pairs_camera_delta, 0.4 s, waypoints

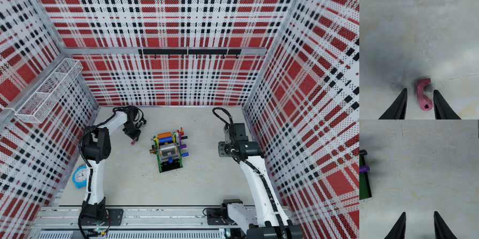R 223 146 761, -1 18 98, 100 -1 1, 38. L -294 122 1022, 2 63 77, 81 45 -38, 35. Camera 879, 0 -65 -76

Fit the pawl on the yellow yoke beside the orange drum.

R: position x=+0 y=+0 z=+0 rotation rx=-0.1 ry=+0.0 rz=+0.0 grip=+1 | L: position x=+0 y=+3 z=+2 rotation rx=-0.1 ry=+0.1 rz=+0.5 grip=-5
